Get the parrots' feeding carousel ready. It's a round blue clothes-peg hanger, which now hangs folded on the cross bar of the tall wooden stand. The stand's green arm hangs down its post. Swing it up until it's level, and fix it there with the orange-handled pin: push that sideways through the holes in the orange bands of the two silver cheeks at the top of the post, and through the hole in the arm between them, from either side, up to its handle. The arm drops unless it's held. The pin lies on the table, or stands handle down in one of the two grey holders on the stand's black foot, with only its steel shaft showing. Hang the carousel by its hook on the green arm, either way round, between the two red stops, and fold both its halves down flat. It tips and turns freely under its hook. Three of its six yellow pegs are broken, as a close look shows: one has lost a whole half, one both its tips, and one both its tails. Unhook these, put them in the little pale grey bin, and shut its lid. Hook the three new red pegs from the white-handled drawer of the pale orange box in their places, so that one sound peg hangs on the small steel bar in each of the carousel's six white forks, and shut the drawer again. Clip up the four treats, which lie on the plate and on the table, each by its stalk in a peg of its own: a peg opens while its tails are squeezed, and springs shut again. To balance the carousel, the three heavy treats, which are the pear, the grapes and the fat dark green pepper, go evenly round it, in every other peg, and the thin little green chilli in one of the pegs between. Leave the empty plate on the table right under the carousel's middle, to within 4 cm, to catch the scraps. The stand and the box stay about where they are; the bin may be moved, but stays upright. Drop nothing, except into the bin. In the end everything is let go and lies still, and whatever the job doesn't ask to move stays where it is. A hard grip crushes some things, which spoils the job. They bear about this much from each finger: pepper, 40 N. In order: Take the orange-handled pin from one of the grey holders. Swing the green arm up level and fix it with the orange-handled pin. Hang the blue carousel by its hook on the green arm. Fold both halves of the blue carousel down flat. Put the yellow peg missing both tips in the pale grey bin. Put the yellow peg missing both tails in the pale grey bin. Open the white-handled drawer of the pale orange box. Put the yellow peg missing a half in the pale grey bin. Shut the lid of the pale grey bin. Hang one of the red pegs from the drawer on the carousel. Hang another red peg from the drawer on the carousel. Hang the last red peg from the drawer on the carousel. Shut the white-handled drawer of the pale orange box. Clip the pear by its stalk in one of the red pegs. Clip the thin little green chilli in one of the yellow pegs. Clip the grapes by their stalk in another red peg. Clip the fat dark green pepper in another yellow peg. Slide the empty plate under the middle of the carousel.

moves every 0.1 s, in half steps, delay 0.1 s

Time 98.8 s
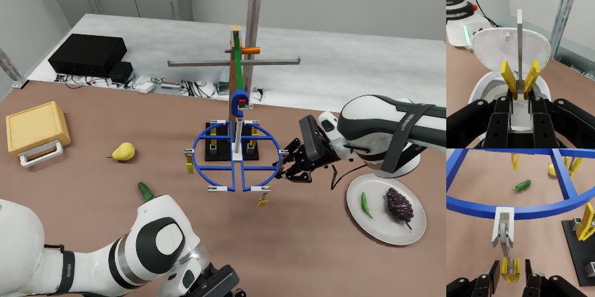C556 R538660338430571498498500600028e614553239 L511667234553543428420497440018e398551250

R504500501500500500481 L537512505501494494490
R504500499500500500482 L535508505501494494490
R504500497500498500482 L533508506501494494490
R503492495500498500482 L529510502501494496490
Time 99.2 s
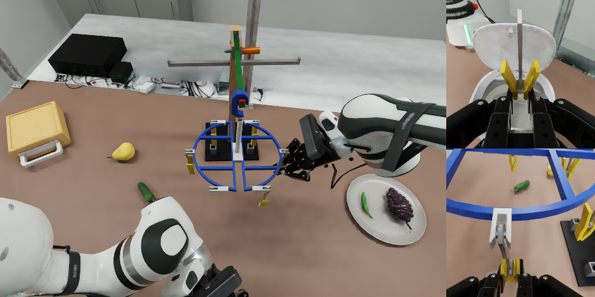C556 R538659339429571499499500600018e614554240 L512667234554543428421498439018e400552251

R503484495 L520512499
R505474493 L512508500
R505464493 L504504501
R507456489
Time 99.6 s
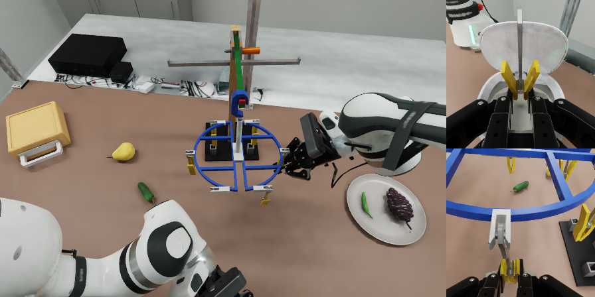C556 R539659340429570499499500600018e614554240 L515669234556543429422500438018e401553252

R506452485 L498496502
R508460483 L496496501
R507470481 L496496501
R509480479 L496496501
